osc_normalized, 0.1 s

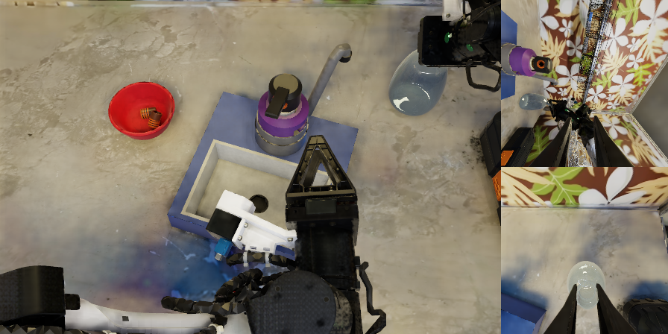R 518 -284 131, 58 0 -82, 0 -100 0, 24. L 259 -72 257, 100 0 9, -9 17 98, 30. Camera 4 0 696, 48 0 -88, 0 -100 0

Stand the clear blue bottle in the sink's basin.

[-0.009, 0.000, 0.071, -0.003, -0.004, -0.002, 0.61, -0.002, 0.035, -0.007, 0.061, 0.007, 0.000, 0.36]
